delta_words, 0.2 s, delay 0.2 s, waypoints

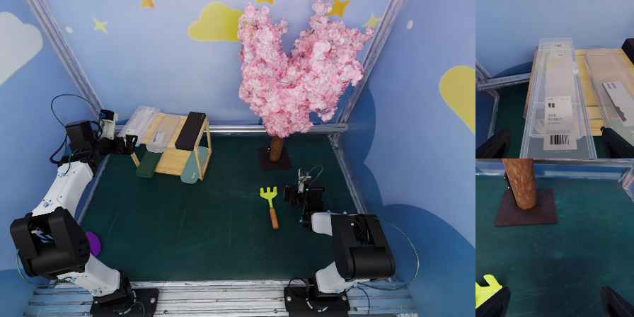R 255 810 511, 4 54 84, 100 -5 -1, 92. L -413 611 604, 15 45 88, 98 2 -18, 91. Camera 885, 0 77 63, 100 -1 0

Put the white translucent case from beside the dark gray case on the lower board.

R right 0 L right 1 down 16 away 6 tipright 1 open 1
